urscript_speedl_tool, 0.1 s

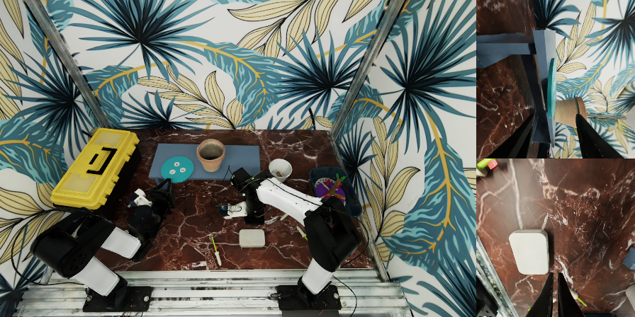R 69 809 355, 0 100 0, -1 0 100, 8. L -240 748 459, 17 6 98, 1 -100 6, 55. Camera 882, 2 78 62, 100 -2 0

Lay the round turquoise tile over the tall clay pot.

speedl(in_tool([0.000, 0.000, 0.000, 0.00, 0.00, 0.00]), a=5) # right
rq_move(234) # right
speedl(in_tool([0.002, 0.002, 0.025, 0.00, 0.00, 0.00]), a=5) # left
rq_move(101) # left
